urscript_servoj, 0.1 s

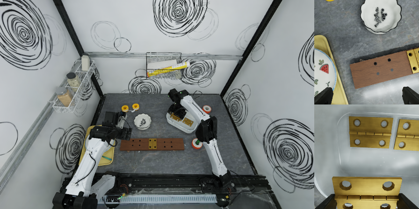R joints 27 141 141 -86 2 59, 434 -85 97, 8 0 -100, -52 -85 -4, 77. L joints -8 60 61 -61 3 5, 249 262 199, 49 -12 -86, -22 -98 1, 89. Camera -122 74 900, 64 -2 -77, 0 -100 2
servoj([0.4650, 2.4649, 2.4656, -1.4959, 0.0371, 1.0214]) # right
rq_move(38) # right
servoj([-0.1331, 1.0551, 1.0611, -1.0577, 0.0576, 0.0824]) # left
rq_move(4) # left

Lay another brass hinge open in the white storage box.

servoj([0.4531, 2.4578, 2.3639, -1.4084, 0.0423, 1.0177]) # right
rq_move(53) # right
rq_move(0) # left
